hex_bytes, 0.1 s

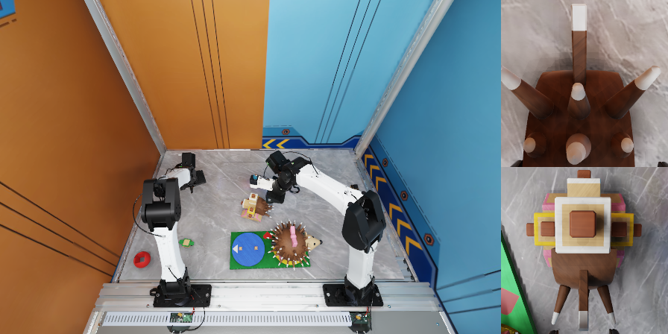R 75 743 456, -33 94 9, 27 0 96, 30. L -299 857 625, -16 87 47, 94 -2 35, 81. Camera 884, 0 76 65, 100 1 0

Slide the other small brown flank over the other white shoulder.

800800800800800800AF4800800800800800800284
